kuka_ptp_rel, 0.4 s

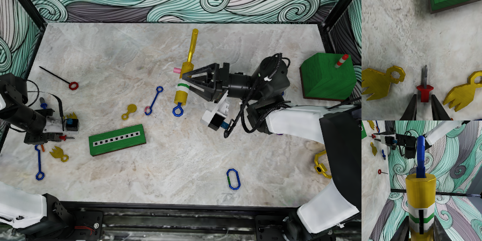R joints 21 102 44 67 -64 -91, 322 -20 232, 8 99 7, -16 -6 99, 28. L joints 23 98 54 -49 7 110, 255 388 18, 1 -14 -99, -100 -4 -1, 19. Camera -2 -18 698, 42 3 -91, 2 -100 -2

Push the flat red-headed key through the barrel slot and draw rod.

R: GRIP(0.0)
L: PTP_REL {A1 0.06, A2 0.01, A3 0.01, A4 -0.02, A5 0.00, A6 0.02}
L: GRIP(20.4)
